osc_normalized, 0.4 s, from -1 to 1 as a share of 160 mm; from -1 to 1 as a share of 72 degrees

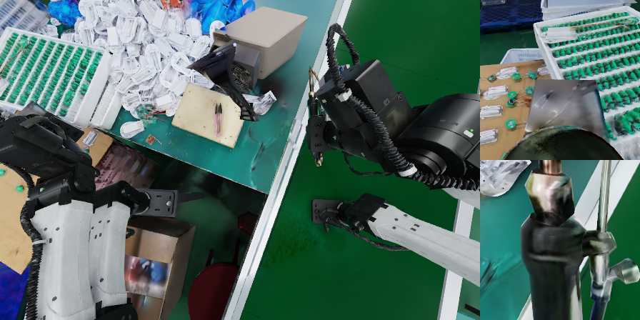R 202 -165 161, 42 7 -90, 17 -99 0, 32. L 174 497 160, 47 84 -28, 86 -50 -6, 56. Camera 51 0 552, 17 3 -99, 5 -100 -2

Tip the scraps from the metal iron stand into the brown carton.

[0.000, 0.000, 0.000, 0.000, 0.000, 0.000, 1.00, -0.219, 0.202, 0.003, -0.002, -0.001, 0.097, 0.68]
